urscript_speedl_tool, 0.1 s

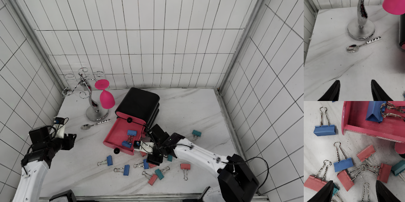R -11 808 334, -41 90 16, 17 -10 98, 67. L -412 745 403, 6 66 75, 100 -1 -7, 51. Camera 901, 0 76 65, 100 0 0

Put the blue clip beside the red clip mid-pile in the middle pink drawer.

speedl(in_tool([-0.049, -0.041, 0.062, 0.18, 0.08, -0.43]), a=5) # right
rq_move(68) # right
speedl(in_tool([0.000, 0.000, 0.000, 0.00, 0.00, 0.00]), a=5) # left
rq_move(110) # left
